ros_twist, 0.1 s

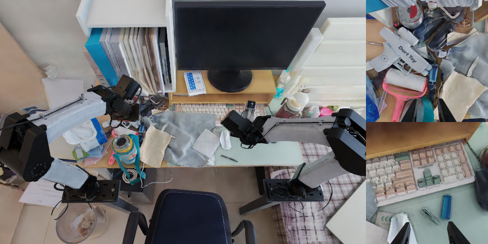R 254 -222 104, 60 -18 -78, -27 -96 2, 49. L 280 243 154, 32 -2 -95, -4 -100 1, 27. Camera -153 28 895, 48 1 -88, 0 -100 -1

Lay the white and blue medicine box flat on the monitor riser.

right_twist: {linear: {x: -0.031, y: -0.051, z: -0.048}, angular: {x: -0.04, y: 0.00, z: -0.12}}
right_gripper: {position: 0.042}
left_twist: {linear: {x: -0.006, y: -0.013, z: -0.080}, angular: {x: 0.03, y: 0.06, z: -0.05}}
left_gripper: {position: 0.027}
